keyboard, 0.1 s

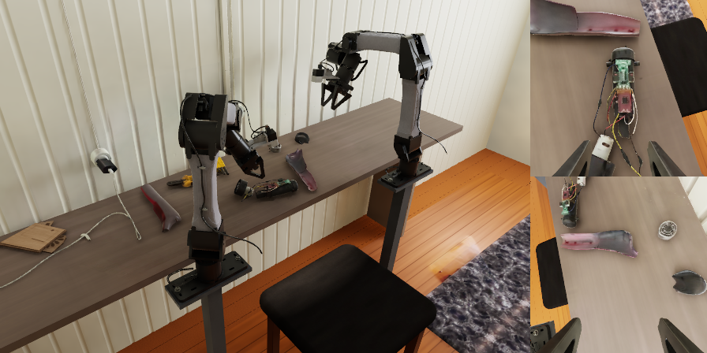R 231 603 1416, -45 82 -36, -35 21 91, 72. L -19 696 1115, 51 84 20, 37 0 -93, 52. Camera 803, 0 54 84, 100 0 0

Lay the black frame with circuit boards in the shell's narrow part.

-
